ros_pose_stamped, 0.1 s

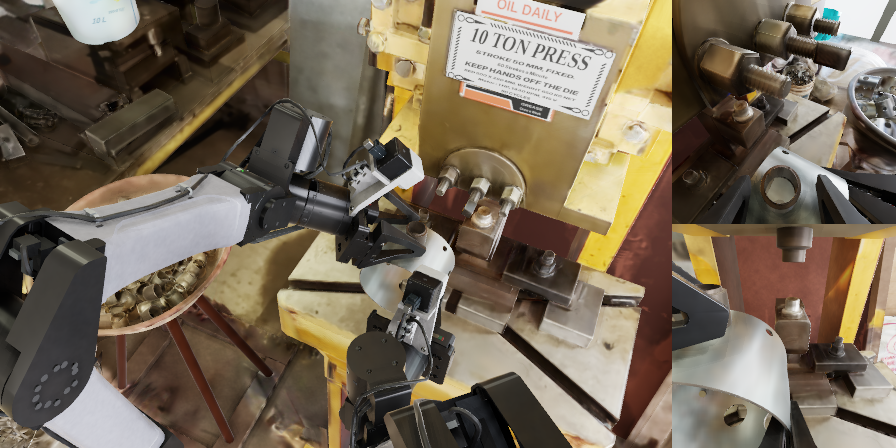R 330 -27 148, 100 -6 -7, -6 -100 2, 4. L 363 25 214, 42 -82 -39, -88 -47 3, 50. Camera -87 -100 757, 59 30 -76, 45 -89 0
right_pose: {position: {x: 0.3300, y: -0.0273, z: 0.1475}, orientation: {x: 0.732, y: -0.015, z: 0.680, w: 0.026}}
right_gripper: {position: 0.0035}
left_pose: {position: {x: 0.3628, y: 0.0247, z: 0.2141}, orientation: {x: 0.719, y: -0.423, z: 0.465, w: 0.295}}
left_gripper: {position: 0.0502}

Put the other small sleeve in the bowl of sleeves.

right_pose: {position: {x: 0.3299, y: -0.0273, z: 0.1475}, orientation: {x: 0.732, y: -0.015, z: 0.681, w: 0.025}}
right_gripper: {position: 0.0000}
left_pose: {position: {x: 0.3647, y: 0.0242, z: 0.2164}, orientation: {x: 0.717, y: -0.424, z: 0.470, w: 0.291}}
left_gripper: {position: 0.0496}
